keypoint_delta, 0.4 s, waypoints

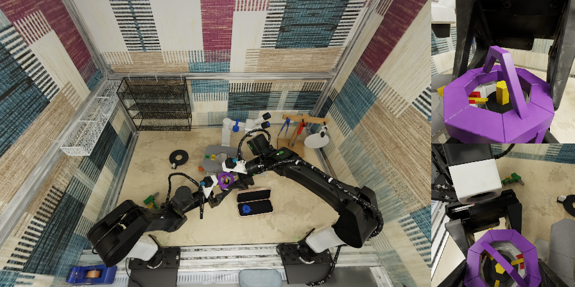R 45 654 348, -79 60 -11, -15 -2 99, 66. L 31 698 341, 89 1 46, 46 -1 -89, 56. Camera 884, -1 77 63, 100 1 0

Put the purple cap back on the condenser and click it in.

R502501498500502510504504489 L500500500497500503504500492
